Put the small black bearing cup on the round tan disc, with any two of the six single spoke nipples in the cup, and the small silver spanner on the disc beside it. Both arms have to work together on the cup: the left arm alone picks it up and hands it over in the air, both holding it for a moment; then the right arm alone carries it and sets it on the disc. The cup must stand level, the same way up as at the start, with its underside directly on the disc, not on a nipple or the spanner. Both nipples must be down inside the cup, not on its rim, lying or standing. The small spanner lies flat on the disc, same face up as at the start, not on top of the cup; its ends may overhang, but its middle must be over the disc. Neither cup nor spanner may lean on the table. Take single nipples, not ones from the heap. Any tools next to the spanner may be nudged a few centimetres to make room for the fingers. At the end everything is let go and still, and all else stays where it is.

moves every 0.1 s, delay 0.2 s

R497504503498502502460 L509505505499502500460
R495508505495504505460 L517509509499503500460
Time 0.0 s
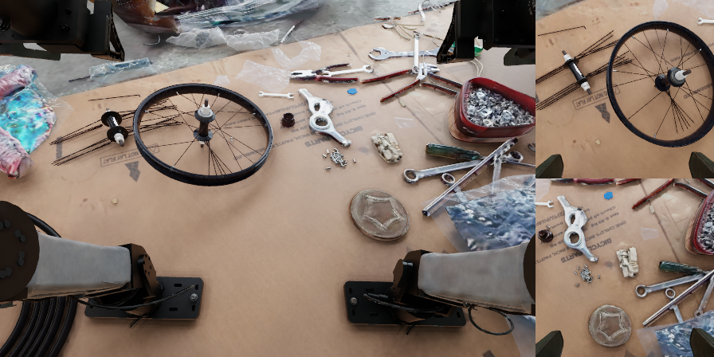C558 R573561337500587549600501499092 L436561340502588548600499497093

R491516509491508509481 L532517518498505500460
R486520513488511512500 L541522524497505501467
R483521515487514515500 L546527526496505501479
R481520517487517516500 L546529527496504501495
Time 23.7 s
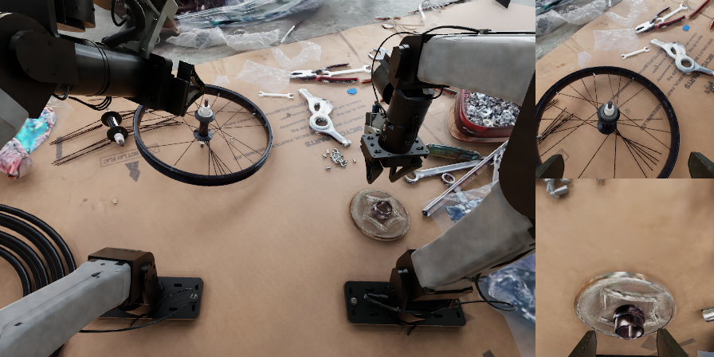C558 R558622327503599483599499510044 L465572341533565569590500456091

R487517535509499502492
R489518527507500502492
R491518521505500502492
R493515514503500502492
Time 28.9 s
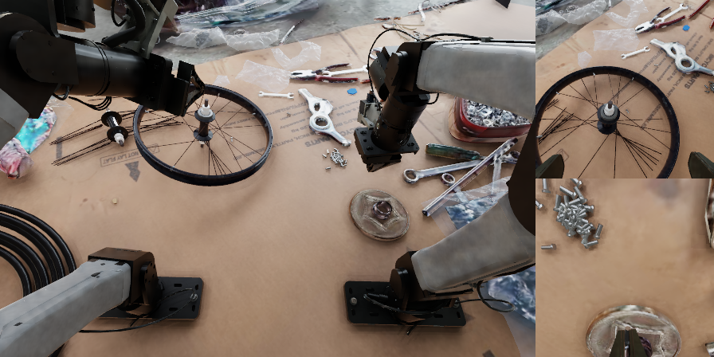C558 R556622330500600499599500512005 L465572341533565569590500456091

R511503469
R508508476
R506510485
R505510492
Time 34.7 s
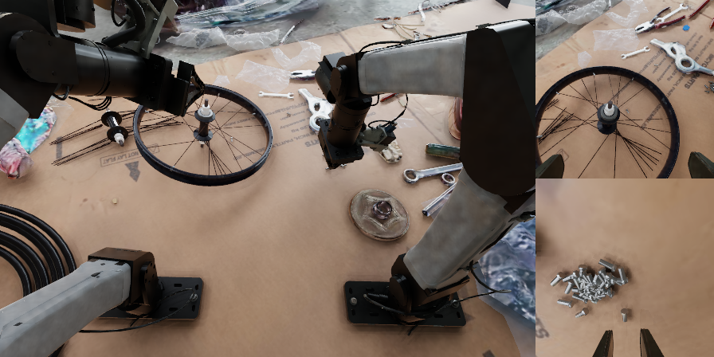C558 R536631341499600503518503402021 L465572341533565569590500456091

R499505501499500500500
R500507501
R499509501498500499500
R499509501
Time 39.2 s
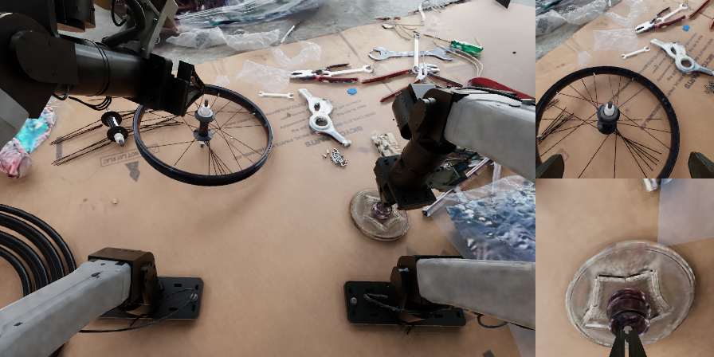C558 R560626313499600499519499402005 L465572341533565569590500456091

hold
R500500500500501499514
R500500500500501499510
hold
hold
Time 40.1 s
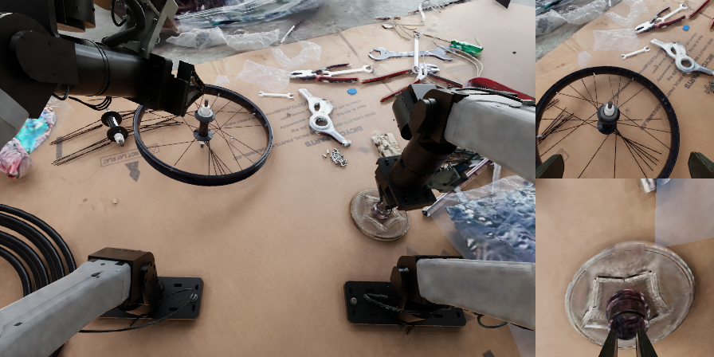C558 R560626313499600499518499402015 L465572341533565569590500456091

R500491511504499500500
R500482522508499501500
R492478532511489500500
R485476539513480500500
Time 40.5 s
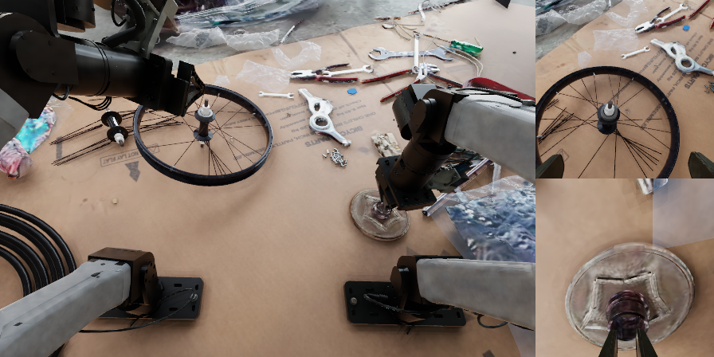C558 R560626314500600500517500402015 L465572341533565569590500456091

R479478540512470499500
R477480539511465498500
R475483541511462498505
R475485541511460497505
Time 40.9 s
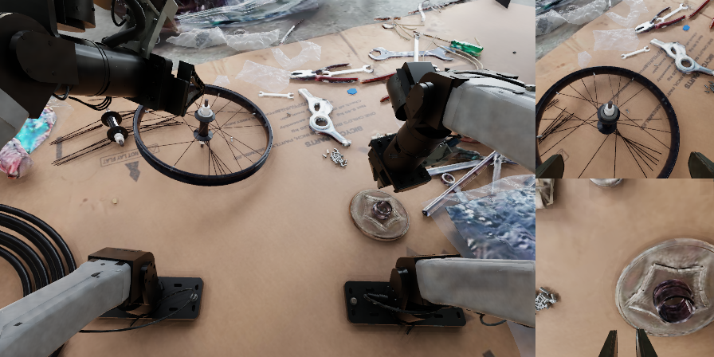C558 R556620324499599512535512407015 L465572341533565569590500456091

R475489542511459497500
R474492542511458498500
R473494542511458498500
R472496542511457498500
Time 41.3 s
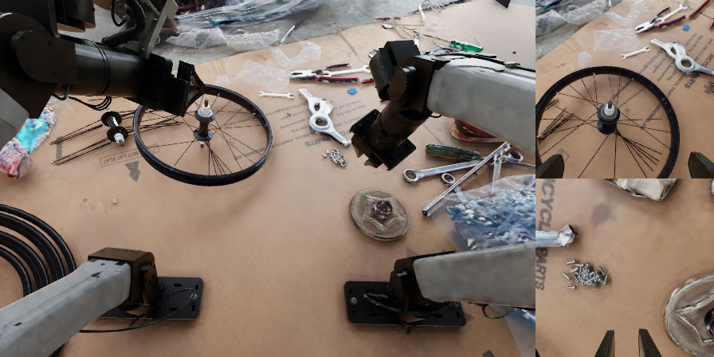C558 R550618337496597524566520428019 L465572341533565569590500456091

R471496542511456498500
R470497542511456498500
R469496542511456499500
R469496542511456499500
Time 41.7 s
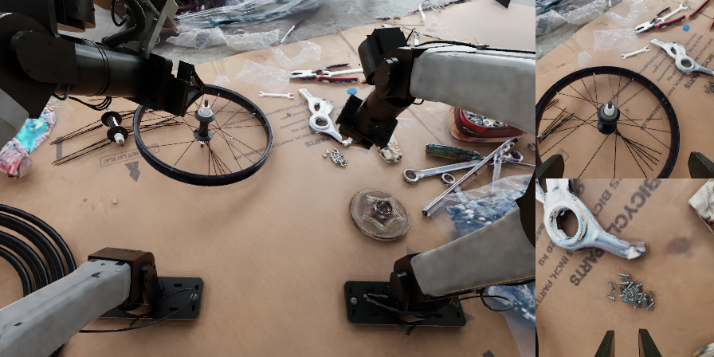C558 R543618350488594531589524461019 L465572341533565569590500456091

R468496543512455499500
R468497543513455499500
R468497543513455500500
R469497542513455500500
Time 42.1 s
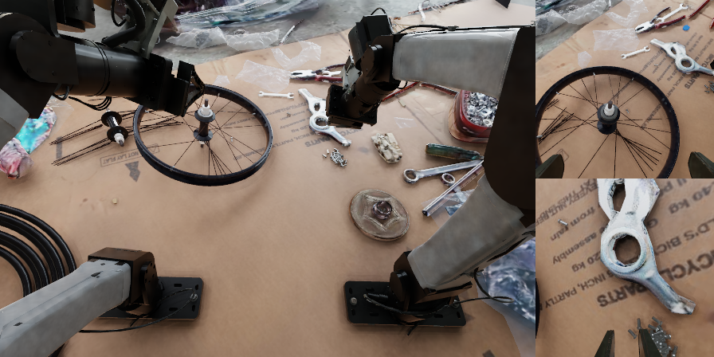C558 R537619363478592534597523501019 L465572341533565569590500456091

R469498543514455500500
R469499541514455500500
R469502539513456500500
R470505537513456501500
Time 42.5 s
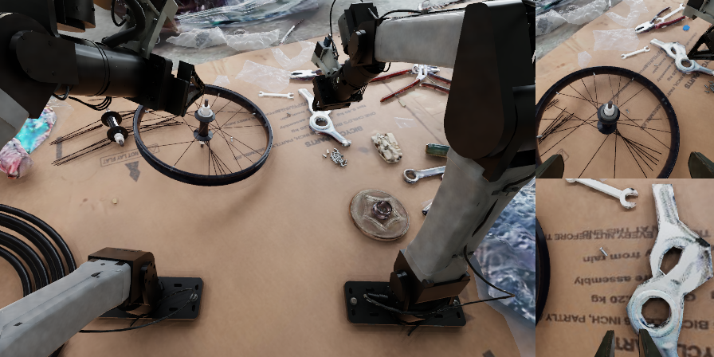C558 R529620377467588533589518542019 L465572341533565569590500456091

R472508536513457501500
R473510534513457502500
R476510530512461502500
R478510527512464503500
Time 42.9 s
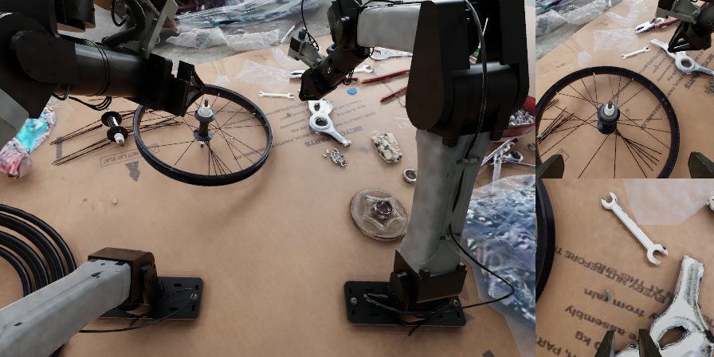C558 R522623390457587526566510575019 L465572341533565569590500456091

R481508522510470503500
R483507519509474503500
R486506514507479504500
R488505510506484504500
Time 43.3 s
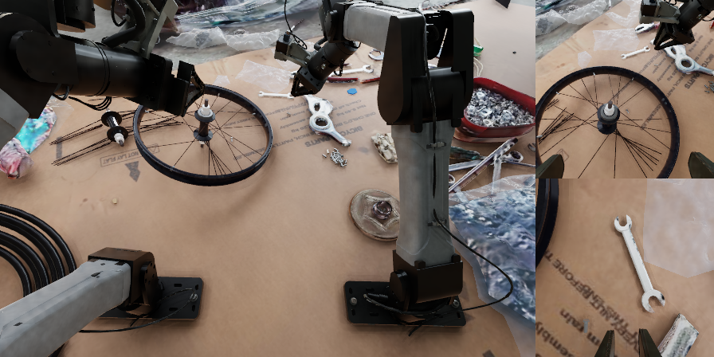C558 R517627398452586518540503592019 L465572341533565569590500456091

R490503505504489504500
R492502502502492504500
R493501501500494505500
R493502501499495505500
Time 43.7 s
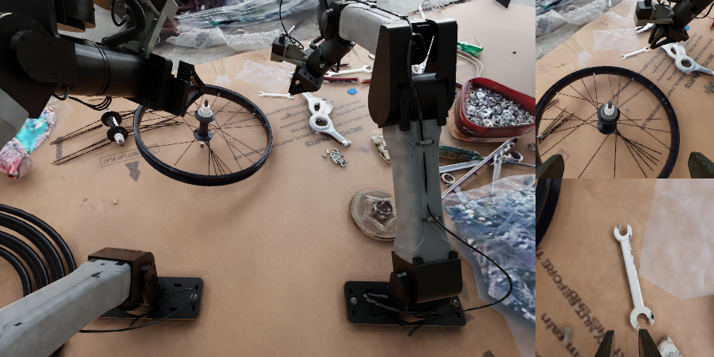C558 R516628401450585517528497596019 L465572341533565569590500456091

R493504500499496505500
R494504500499497504500
R495503500499497503500
R497501501500498503500
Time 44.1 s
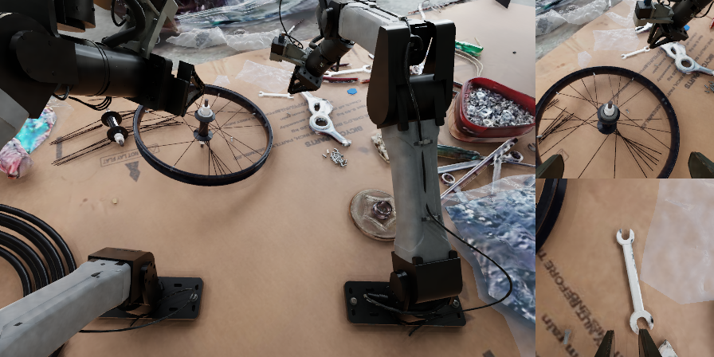C558 R515628401448584516525497597019 L465572341533565569590500456091

R498499500
hold
hold
hold
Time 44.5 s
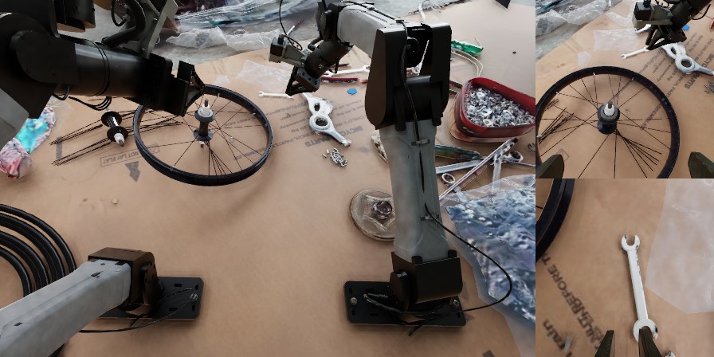C558 R513629401445583514523499597019 L465572341533565569590500456091

R502500501
R502500501
R502500501
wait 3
R496505505
R491509508500501499500
R491510508
R490511506
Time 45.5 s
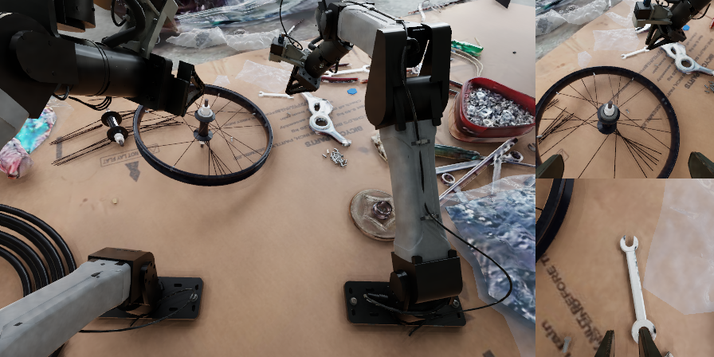C558 R513629402445582515523498597019 L465572341533565569590500456091

R489509507500502499500
R488508506
R487508504
R488509503
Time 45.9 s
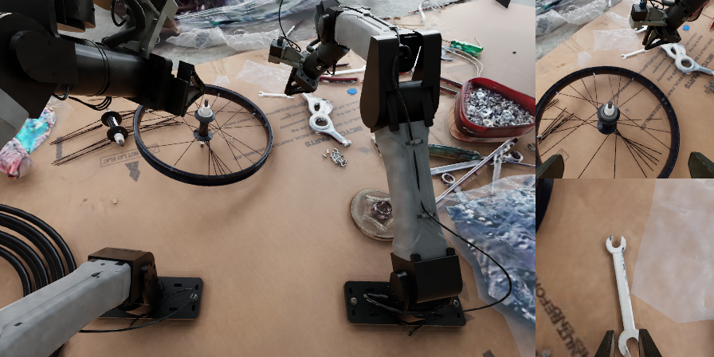C558 R513632405445582516524498597019 L465572341533565569590500456091

R490509502
R492510502
R493509501
R493507500
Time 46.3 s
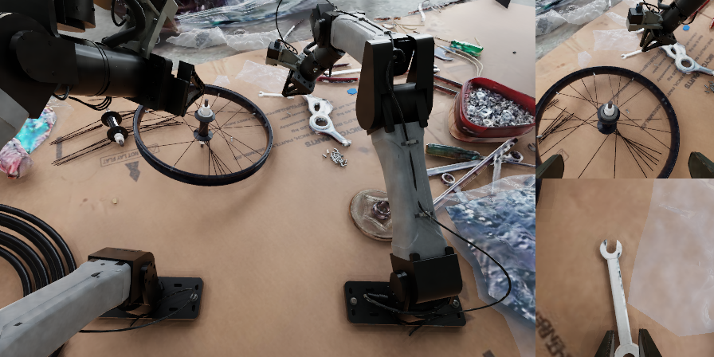C558 R511634406445582516524498597019 L465572341533565569590500456091

R494506499
R493504499
R493503499
R493503499
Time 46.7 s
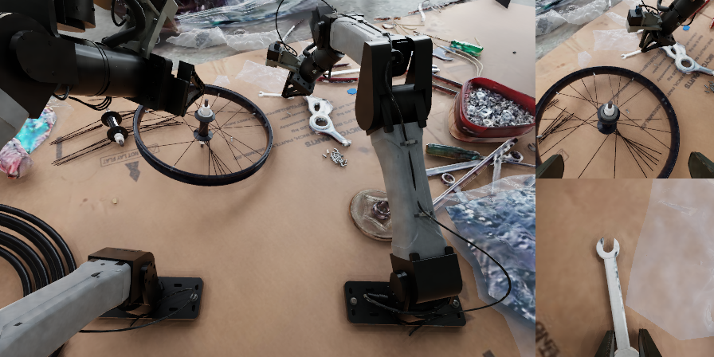C558 R511636406445582516525498597019 L465572341533565569590500456091

R493503499
R494503499
R496503500
R499503500
R501503500
